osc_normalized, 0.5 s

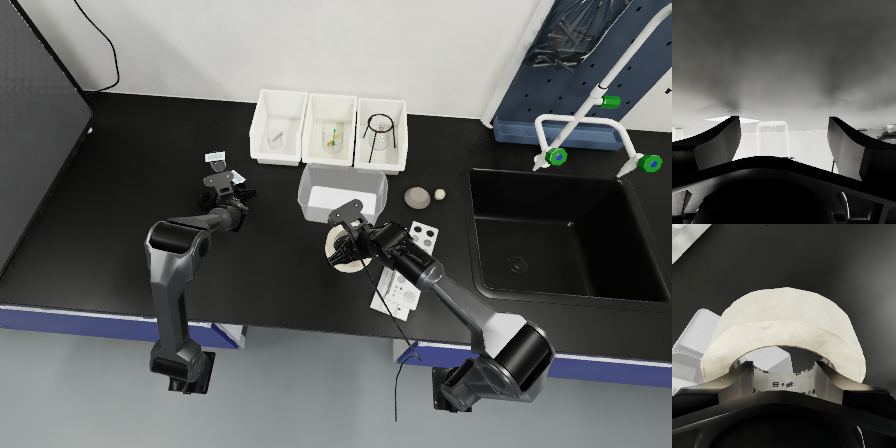R 280 -42 172, 41 30 -86, -59 81 -1, 51. L 506 351 21, 75 43 -50, -47 88 6, 76. Camera -98 -20 922, 50 2 -87, 6 -100 2

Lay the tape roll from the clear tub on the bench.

[-0.044, -0.014, -0.340, -0.065, 0.079, 0.024, -0.54, -0.031, 0.020, -0.077, 0.016, 0.038, 0.017, -0.76]
